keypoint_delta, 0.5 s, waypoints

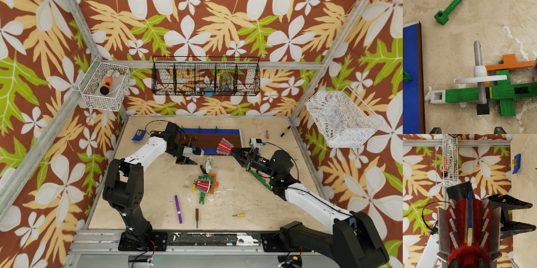R 144 619 406, -86 1 50, 1 100 0, 16. L -19 737 439, 75 67 0, -20 22 -96, 43. Camera 874, 1 78 63, 100 -1 0

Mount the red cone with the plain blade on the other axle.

R500500500500516500500484500 L492514508488497466486524479
